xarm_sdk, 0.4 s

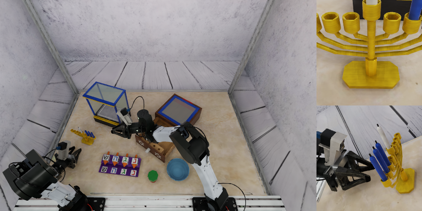R 317 185 147, -7 99 -10, 88 1 -47, 23. L 258 400 47, 90 -29 -32, -31 -95 1, 39. Camera -141 -46 879, 65 0 -76, 0 -100 0
right.set_servo_cartesian([316.7, 185.0, 146.9, -102.4, -61.3, 14.7])
right.set_gripper_position(217)
left.set_servo_cartesian([257.6, 399.6, 47.1, 178.3, -71.1, -16.2])
left.set_gripper_position(361)

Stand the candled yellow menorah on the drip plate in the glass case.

right.set_servo_cartesian([316.6, 185.0, 147.1, -102.4, -61.2, 14.7])
right.set_gripper_position(219)
left.set_servo_cartesian([290.6, 389.0, 34.9, 181.7, -73.1, -20.2])
left.set_gripper_position(367)
